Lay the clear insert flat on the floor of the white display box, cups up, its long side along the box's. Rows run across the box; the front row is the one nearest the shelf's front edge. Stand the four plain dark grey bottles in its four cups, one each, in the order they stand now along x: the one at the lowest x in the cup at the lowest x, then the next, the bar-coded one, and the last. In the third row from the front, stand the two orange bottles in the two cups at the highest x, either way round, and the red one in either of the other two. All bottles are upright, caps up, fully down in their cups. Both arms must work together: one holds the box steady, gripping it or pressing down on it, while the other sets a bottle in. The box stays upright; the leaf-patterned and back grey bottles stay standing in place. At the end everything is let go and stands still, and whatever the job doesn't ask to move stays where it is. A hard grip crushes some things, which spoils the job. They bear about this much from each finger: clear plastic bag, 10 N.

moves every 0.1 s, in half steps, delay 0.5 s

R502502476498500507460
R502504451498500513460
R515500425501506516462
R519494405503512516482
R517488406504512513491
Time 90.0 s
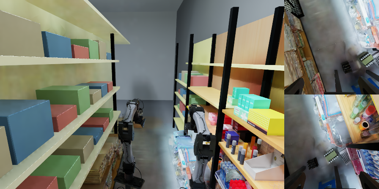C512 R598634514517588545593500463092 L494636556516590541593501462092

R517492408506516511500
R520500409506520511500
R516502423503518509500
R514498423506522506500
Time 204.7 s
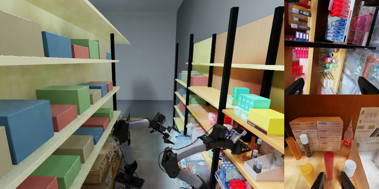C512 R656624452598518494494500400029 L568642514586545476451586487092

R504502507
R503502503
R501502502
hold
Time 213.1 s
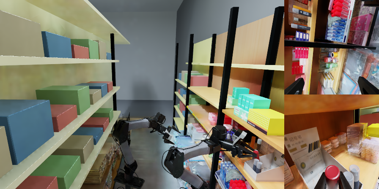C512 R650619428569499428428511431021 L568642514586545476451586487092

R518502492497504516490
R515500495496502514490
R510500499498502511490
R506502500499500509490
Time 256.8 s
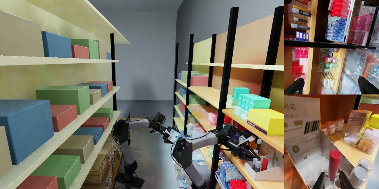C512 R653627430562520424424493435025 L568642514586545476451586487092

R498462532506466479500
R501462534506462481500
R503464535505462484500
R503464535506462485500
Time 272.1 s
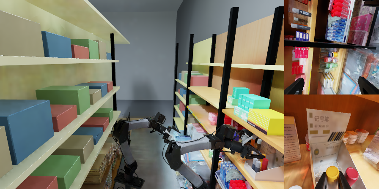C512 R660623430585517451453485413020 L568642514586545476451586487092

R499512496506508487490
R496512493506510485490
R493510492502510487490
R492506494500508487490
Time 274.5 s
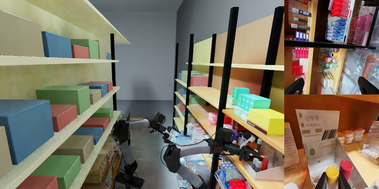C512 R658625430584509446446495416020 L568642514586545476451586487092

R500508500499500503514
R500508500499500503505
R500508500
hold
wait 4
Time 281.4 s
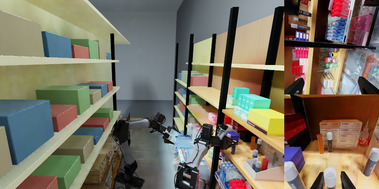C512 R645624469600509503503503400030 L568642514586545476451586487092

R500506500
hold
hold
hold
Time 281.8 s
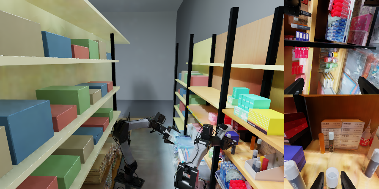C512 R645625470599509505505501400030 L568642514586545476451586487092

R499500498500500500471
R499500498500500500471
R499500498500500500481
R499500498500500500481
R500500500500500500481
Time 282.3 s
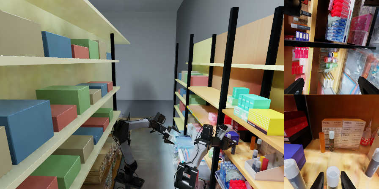C512 R645626470599509505505500400030 L568642514586545476451586487092

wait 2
R494496489498506501490
R492490482496510501490
R485478469497516497490
R480464454497524492490
R473446433502532487490
R466430412509540482490
R466418400514544480490
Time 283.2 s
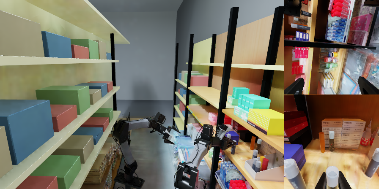C512 R645626470599509505505500400020 L568642514586545476451586487092

R471412396518544477490
R478416398516544480490
R483424400513546481490
R487432405508548487490
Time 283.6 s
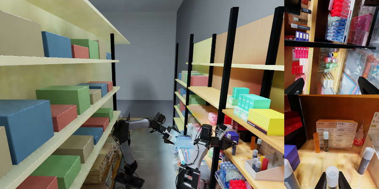C512 R643624465600506494494497400020 L568642514586545476451586487092

R488440413506546487490
R493450424504546492490
R498460437503542495490
R499468458501530497490
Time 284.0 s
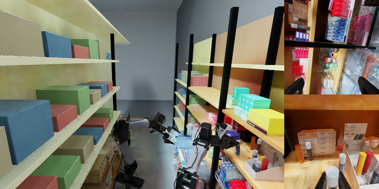C512 R641615452597499474474502403020 L568642514586545476451586487092

R501476466505526496490
R501480470506522494490
R502482470508522493490
R499482479508516493490
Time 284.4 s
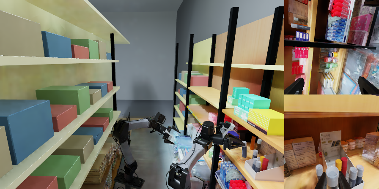C512 R641611440587496451451502413020 L568642514586545476451586487092

R501488485506512494490
R502490489506510494490
R502494487507512496490
R505500490505512496490
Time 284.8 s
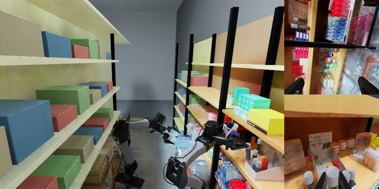C512 R643611436581497441441501419020 L568642514586545476451586487092

R506502492506510498490
R504500492505508496490
R500500494505506496490
R499498496505504496490
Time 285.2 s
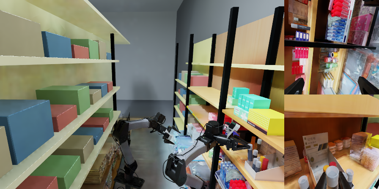C512 R644611434578497437437501422020 L568642514586545476451586487092

R499500496505504496490
R499500496505504496490
R500502494506504494490
R501504491505502490490
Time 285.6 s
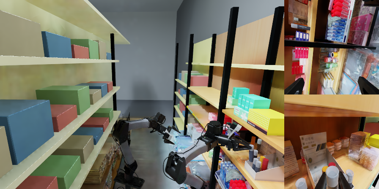C512 R645611434576497435435501424020 L568642514586545476451586487092

R501506489505502490490
R501506489502500489490
R498504494501496489490
R499508498499496490490
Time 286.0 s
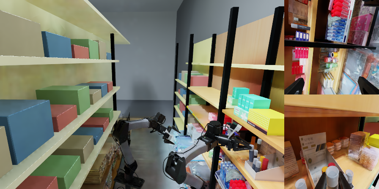C512 R645611433575497434435503424020 L568642514586545476451586487092

R499512504496494493490
R502514506494494494490
R500514506494494494490
R500512506494494494490
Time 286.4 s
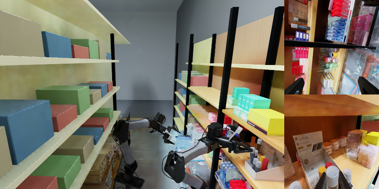C512 R645614431572496431431506428020 L568642514586545476451586487092

R501508504493494498490
R501506504494494500490
R501504504494494502490
R502508506495492504490
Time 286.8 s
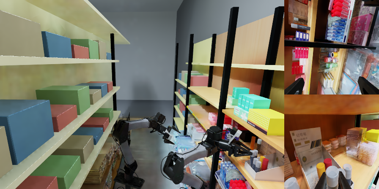C512 R645619431572494431431506428020 L568642514586545476451586487092

R504510505493494504490
R504514505494494506490
R501514504492496509490
R497510503495496510490
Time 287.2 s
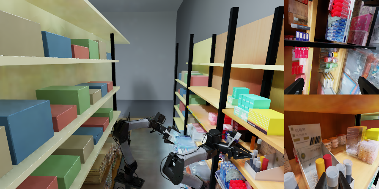C512 R645622431572493431431505428020 L568642514586545476451586487092

R495510504496496512490
R491510505496496512490
R489508504496498514490
R488506502494500515490
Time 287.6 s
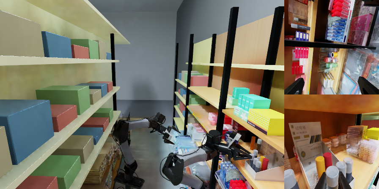C512 R645623431573492432432504427020 L568642514586545476451586487092

R493506504496500514490
R495504504496502512490
R497504505498502511490
R500502506498502511490
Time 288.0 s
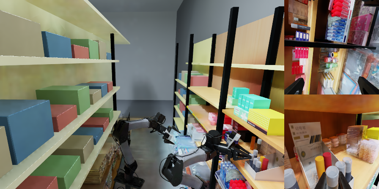C512 R644623431573492433433505426020 L568642514586545476451586487092

R501500510498500511490
R504496511499500509490
R503498508501498508490
R502500506503498508490
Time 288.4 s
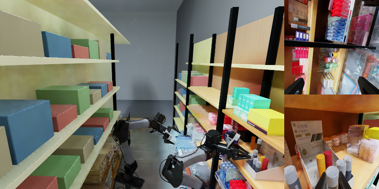C512 R644624431574494433433502426020 L568642514586545476451586487092

R501502504503496508490
R501502502505496509490
R502502499505498509490
R502502499505496509490
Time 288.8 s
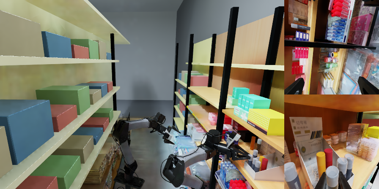C512 R644625432573497432432500427020 L568642514586545476451586487092

R502502499504496507490
R502502499504496507490
R504502499503496508490
R505502496501496508490
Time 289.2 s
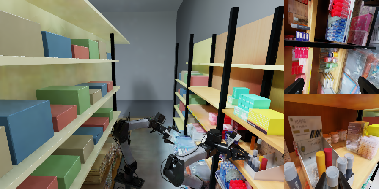C512 R644625432573500432432501427020 L568642514586545476451586487092

R505502496501496508490
R504502494500496506490
R504504494501496508490
R504504494501496508490
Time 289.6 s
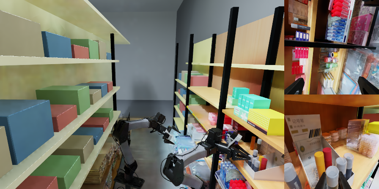C512 R644625431573502432432504427020 L568642514586545476451586487092

R504504499499496509490
R503504501499496509490
R501504502497496510490
R501504502497496510490
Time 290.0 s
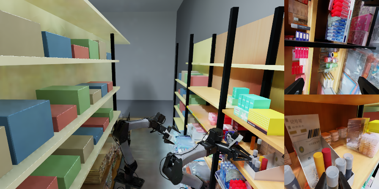C512 R645625430573503432432506427020 L568642514586545476451586487092

R501504504497496510490
R501504502496498508490
R501504502497498505490
hold
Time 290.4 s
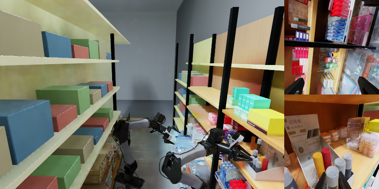C512 R645625429573504432432507427020 L568642514586545476451586487092

hold
hold
R500502500499500503514
R500502500499500503510
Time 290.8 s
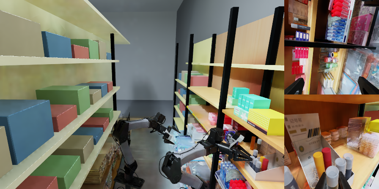C512 R645625429574505433433505426020 L568642514586545476451586487092

R500502500498500501508
R500492500
R500490500502500493500
R500490500502500493500
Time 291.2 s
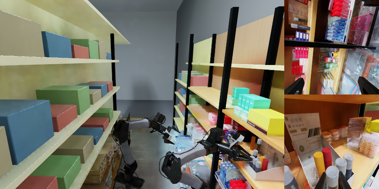C512 R645625429574505433433505426021 L568642514586545476451586487092

R500490500502500493500
R500492500503500495500
R500494500
R485500499502506499500
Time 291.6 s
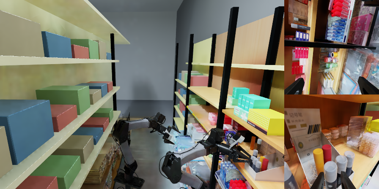C512 R645627429574507433433500426030 L568642514586545476451586487092

R472502499500512500500
R467498507500510500500
R462494513500508500500
R475492519501498502500
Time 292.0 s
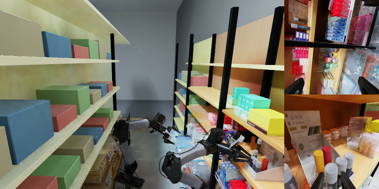C512 R645626429574506433433502426030 L568642514586545476451586487092

R486488522502490499500
R496490527502484499500
R503492533503478501500
R508492537503474501500
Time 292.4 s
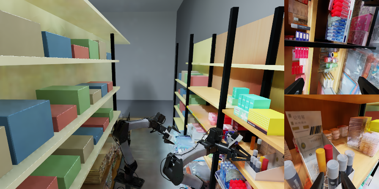C512 R643626433575506434434502425030 L568642514586545476451586487092

R513490540503470501500
R519490542503468501500
R520488546504466499500
R529484562502458499500
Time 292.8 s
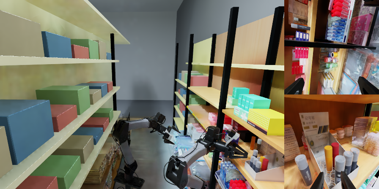C512 R643625438580506441440503420030 L568642514586545476451586487092

R540480575504450499500
R552480584502446499500
R558480590499442498500
R562480589497442499500
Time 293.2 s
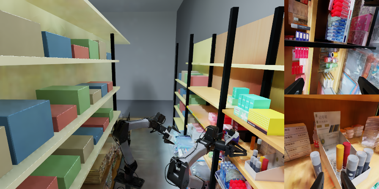C512 R646625443587507452451504413030 L568642514586545476451586487092

R560476591499440496500
R560472590498440494500
R557468588499440492500
R553466588499440490500
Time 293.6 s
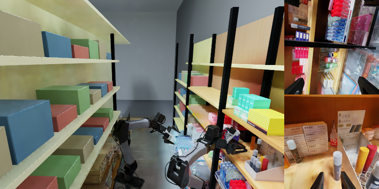C512 R652625453596509473473503404030 L568642514586545476451586487092

R545462582501444489500
R529458566502454487500
R525460555504462488500
R519456544507470489500
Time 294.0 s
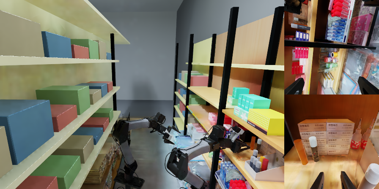C512 R663627463599512498498500400030 L568642514586545476451586487092

R522460539507474489500
R520464533506478492500
R512466523506484492500
R510464518506488492500
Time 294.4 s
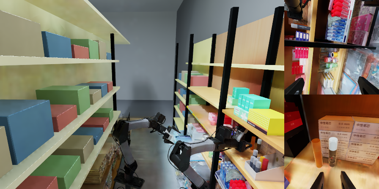C512 R670629472597514519520498402030 L568642514586545476451586487092

R510466516506492492500
R513468514506492492500
R515472514506492494500
R515472514506492494500
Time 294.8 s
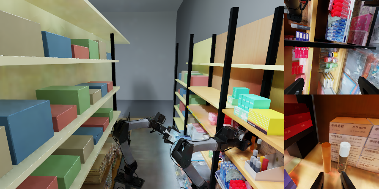C512 R673629476594515529530500404030 L568642514586545476451586487092

R512468511506496494500
R507464508506496492500
R504462505506498492500
R503464503506498492500
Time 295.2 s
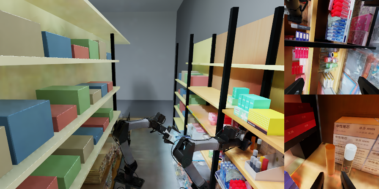C512 R674630478593516533533501406030 L568642514586545476451586487092

R503466503506500492500
R503468503506500492500
R503472501504500492500
R503482501503500495500
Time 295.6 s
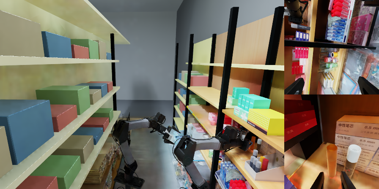C512 R676630479592517535535501406030 L568642514586545476451586487092

R501492502
hold
hold
hold
